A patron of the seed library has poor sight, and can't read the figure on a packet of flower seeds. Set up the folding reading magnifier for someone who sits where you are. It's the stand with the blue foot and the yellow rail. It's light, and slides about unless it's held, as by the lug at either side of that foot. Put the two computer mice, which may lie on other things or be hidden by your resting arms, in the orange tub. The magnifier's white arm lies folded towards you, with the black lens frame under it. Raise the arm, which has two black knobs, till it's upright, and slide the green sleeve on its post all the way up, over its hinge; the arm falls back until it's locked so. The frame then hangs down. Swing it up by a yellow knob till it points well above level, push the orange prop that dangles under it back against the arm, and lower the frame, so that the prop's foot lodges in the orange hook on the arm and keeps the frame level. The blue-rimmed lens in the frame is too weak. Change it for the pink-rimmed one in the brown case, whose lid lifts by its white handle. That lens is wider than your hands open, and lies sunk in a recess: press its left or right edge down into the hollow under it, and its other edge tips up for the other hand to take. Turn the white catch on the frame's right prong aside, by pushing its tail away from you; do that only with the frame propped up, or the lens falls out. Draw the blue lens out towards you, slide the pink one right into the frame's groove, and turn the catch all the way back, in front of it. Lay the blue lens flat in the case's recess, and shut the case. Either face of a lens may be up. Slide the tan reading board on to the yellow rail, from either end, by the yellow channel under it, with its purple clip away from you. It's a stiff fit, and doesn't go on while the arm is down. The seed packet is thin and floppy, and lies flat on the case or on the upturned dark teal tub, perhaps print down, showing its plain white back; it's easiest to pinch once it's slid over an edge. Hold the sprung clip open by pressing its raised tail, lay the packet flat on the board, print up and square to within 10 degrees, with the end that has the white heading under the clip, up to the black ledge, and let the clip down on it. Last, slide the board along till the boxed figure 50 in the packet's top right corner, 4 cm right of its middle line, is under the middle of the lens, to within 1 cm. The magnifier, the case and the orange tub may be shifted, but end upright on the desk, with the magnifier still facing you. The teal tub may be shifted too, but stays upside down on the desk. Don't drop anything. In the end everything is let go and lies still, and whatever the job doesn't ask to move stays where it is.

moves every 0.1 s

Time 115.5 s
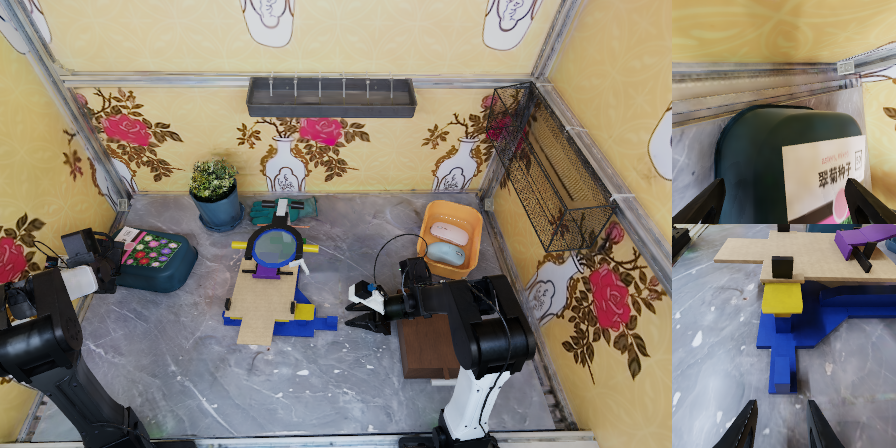C550 R510719359411545503504500600035 L357717395468570563516438577085

L503516501
L503514501
L503513501
L502514499501499498500
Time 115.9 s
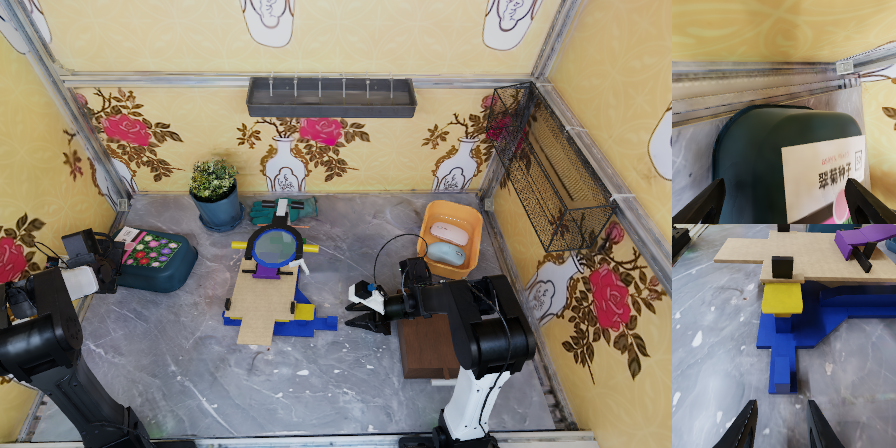C550 R510719359411545504504500600035 L357717396468570564516437576085

L502514498502499497500
L502512496503499497494
L500507497504499498494
L499503498505500498492
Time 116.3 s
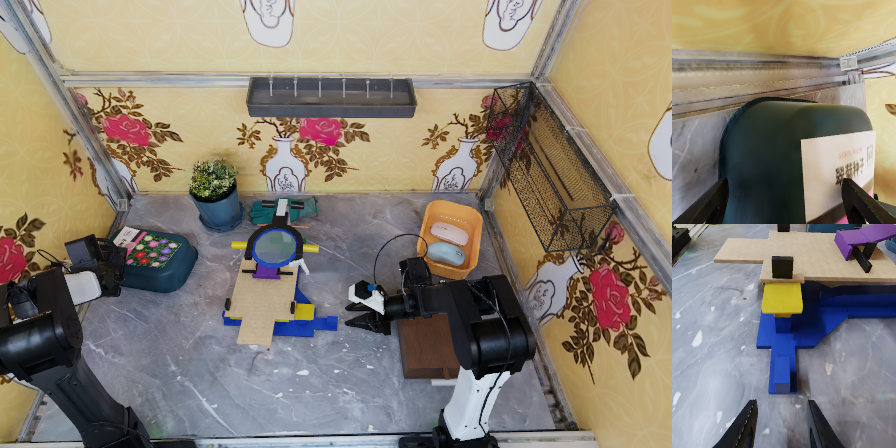C550 R510719359411545503504500600035 L358719394469569566515435575078

L498501498506500498495
L497500496505499498491
L497500495505499498493
L498499495505499498490
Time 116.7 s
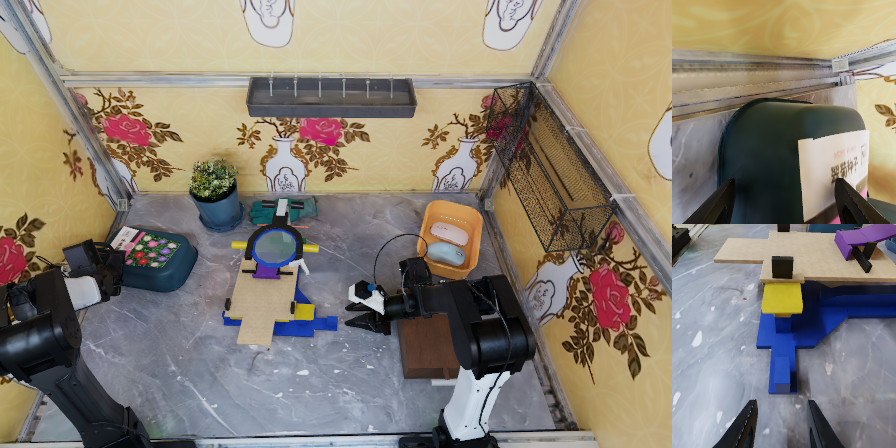C550 R510719359411545504504500600035 L358719394470565570515431571068

L499499493505499498493
L499499493504499498490
L499499493504499497493
L499499493504499497490
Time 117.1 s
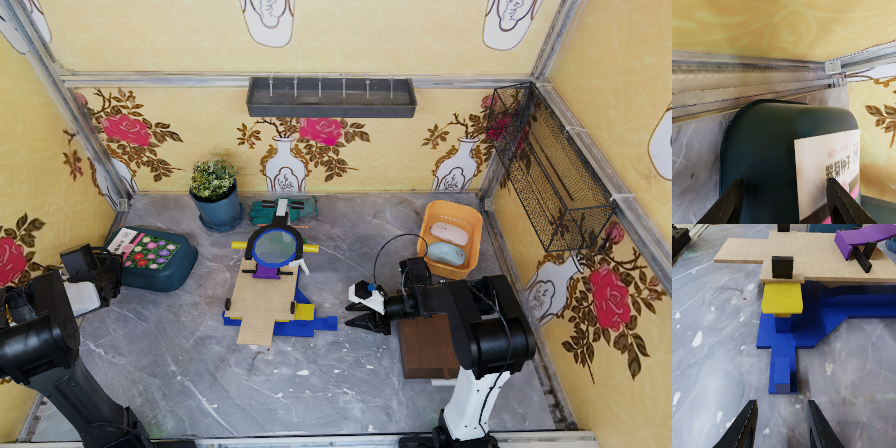C550 R510719359411545504504500600035 L357719394470561573514427567057

L499499492504499497493
L499498492504499497488
L499498492504499497492
L499499493503499498488
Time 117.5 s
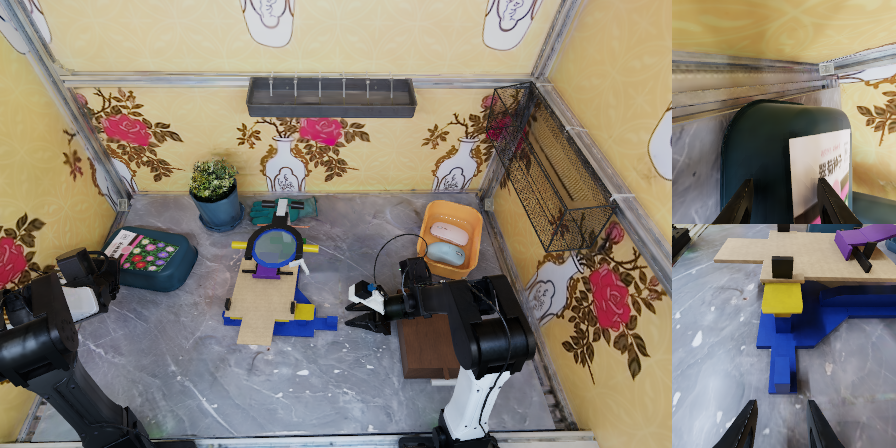C550 R510719359411545504504500600035 L357718393471558576513424563044

L499500495501499498491
L499501496500499498494
L500502496
L500502495
L500502496
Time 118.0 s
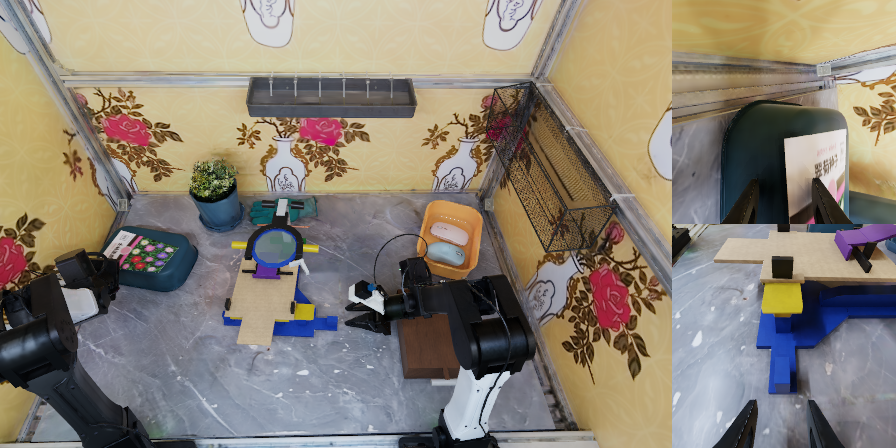C550 R510719359411545504504500600035 L357717392471557577513423562037

L500502496
L500502496
L500502496
L500502497
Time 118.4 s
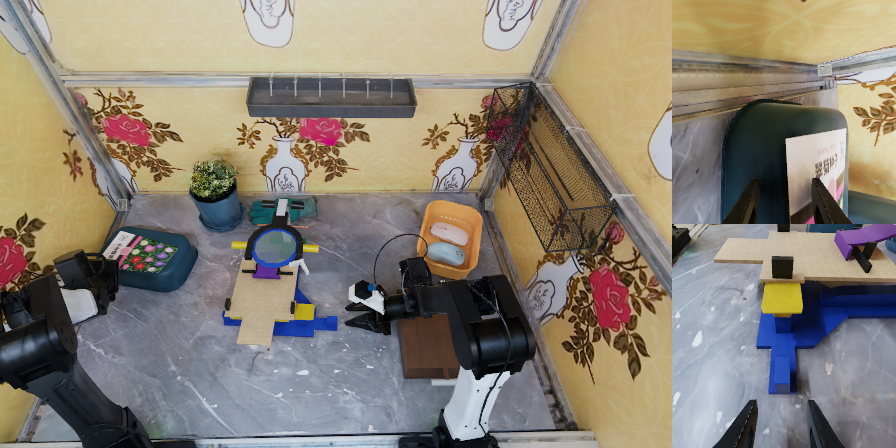C550 R510719359411545504504500600035 L357717392471557577511423562037

L500502498
L500502499
L500502499
L500502499
L500502499
L500502499
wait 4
L500499498500500500508
L500496496500500500508
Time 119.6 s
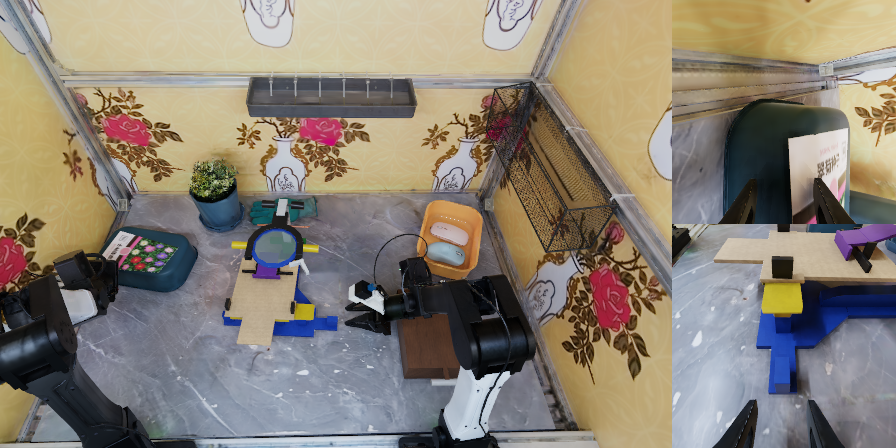C550 R510719359411545504504500600035 L357718391471558576511423563042

L500497501498500501533
L499497508496501502528
L499496515495501503515
L496492522496501505500
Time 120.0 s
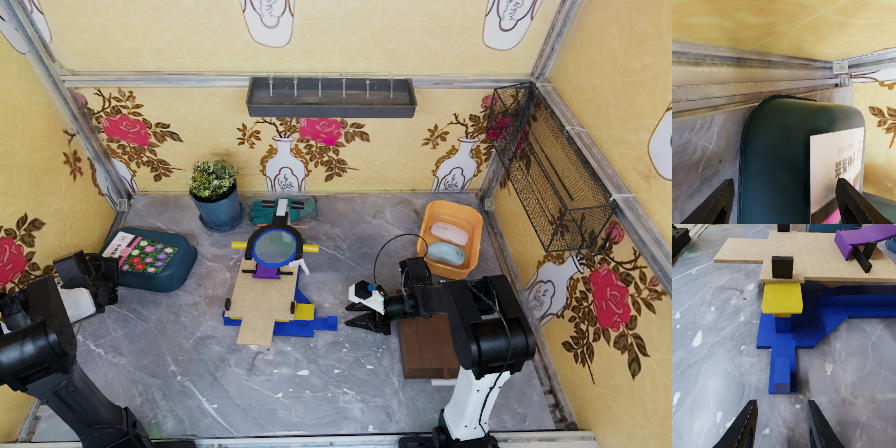C550 R510719359411545504504500600035 L357719390472564572509427568072

L496493520498501505500
L498498514499501504500
L498503509500501503500
L497503510501501504500
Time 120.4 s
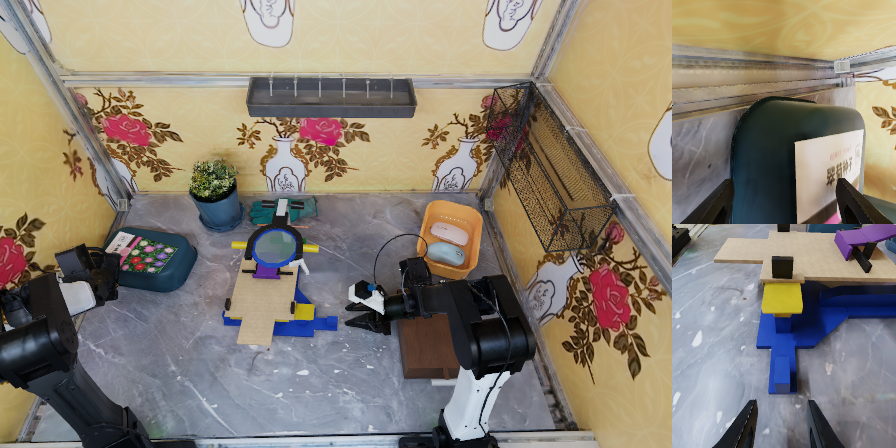C550 R510719359411545504504500600035 L357719391472566570510430570072

L497504511502501504500
L497504512503501504500
L497504511502500504500
L498503510502500503500
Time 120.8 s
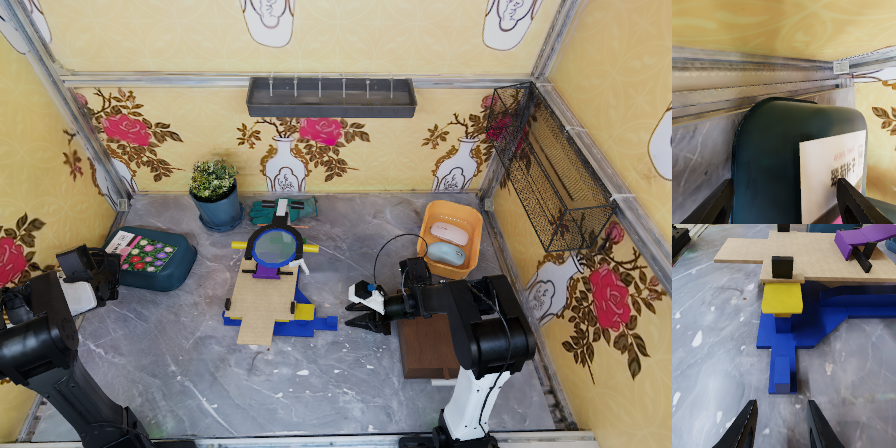C550 R510719359411545504504500600035 L357720392472565571511429569072

L499503508501500503500
L499503508
L499502507501500503500
L498501505503500502500
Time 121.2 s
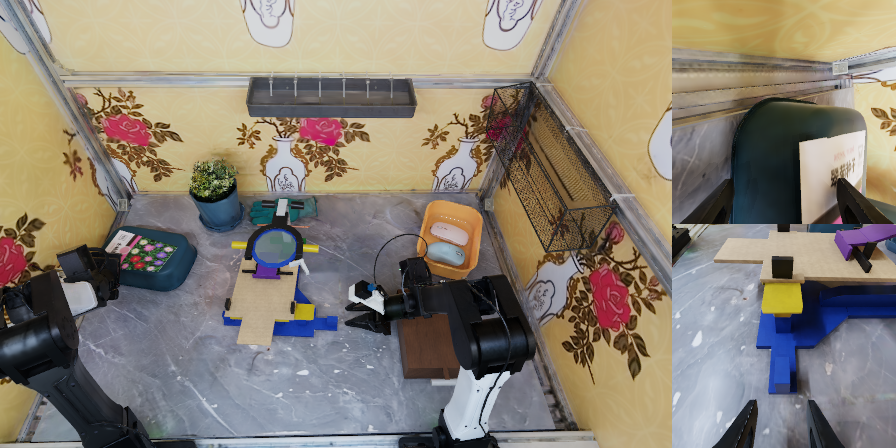C550 R510719359411545504504500600035 L356720393471564571511428569072

L499500503503501502494
L499499500503501501494
L500498498503501500488
L500498497503501499491
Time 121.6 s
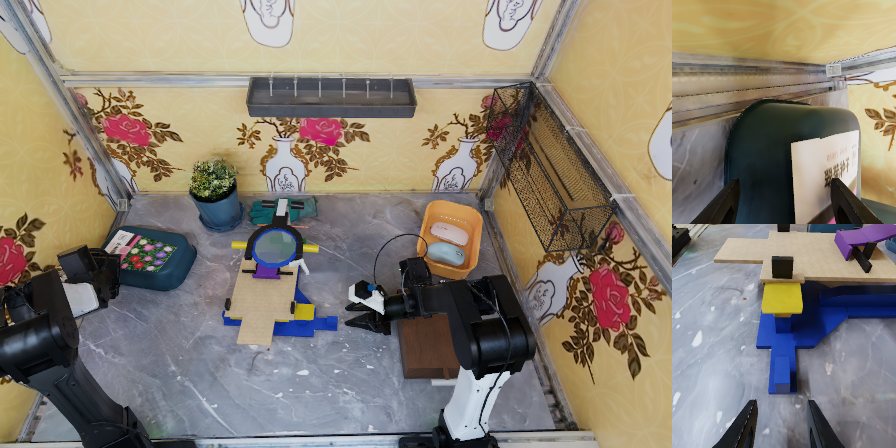C550 R510719359411545504504500600035 L356719394470561573512426566062

L502498496503501499488
L501498494503501498492
L501498493503501498488
L501497492503501497490
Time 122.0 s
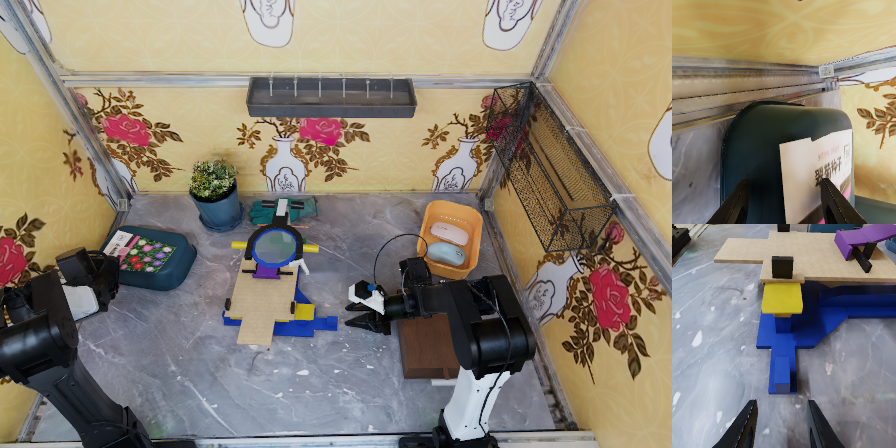C550 R510719359411545504504500600035 L356718394470557576513424563048

L502498493501501497488
L502500494500500497490
L503501494499500497493
L503502494
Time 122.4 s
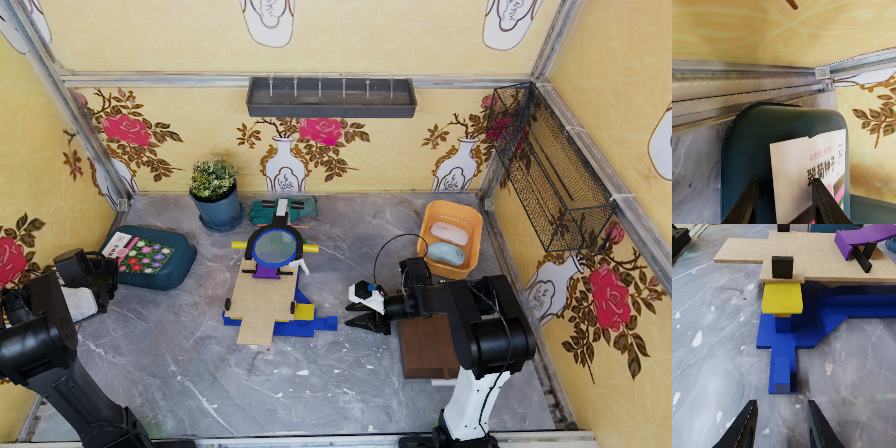C550 R510719359411545504504500600035 L355717393470556577514423562037

L503502494
L503503494
L503503495
L502503496
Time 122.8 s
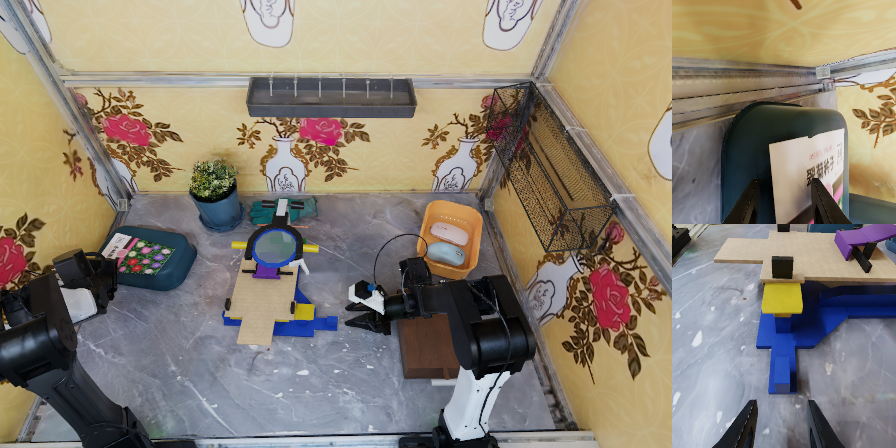C550 R510719359411545504504500600035 L356717393470557577512422562037

L502503497
L501503498
L501503498
L501502499
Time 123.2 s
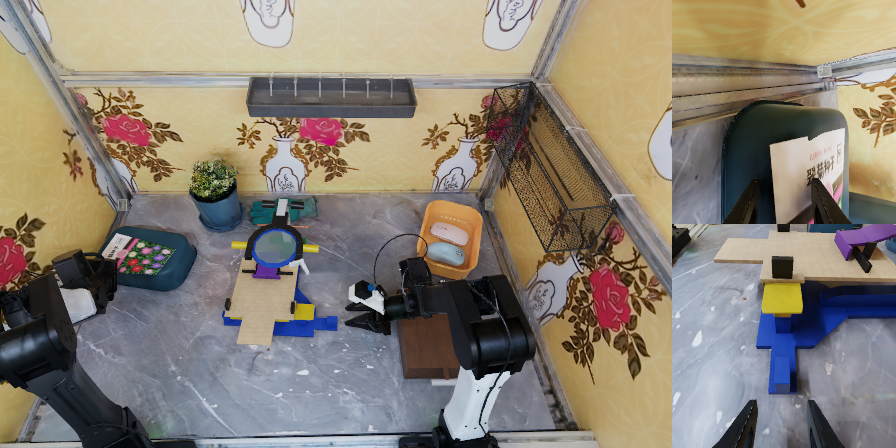C550 R510719359411545504504500600035 L356717392471557577512423562037

L501502499
L501502499
L500502499
L500502499
L500502499
L500502499
L500502499
L500502499
L500502499
L500500498500500500508
L500498497500500500508
L499496497506500496505
L498492499513500493500
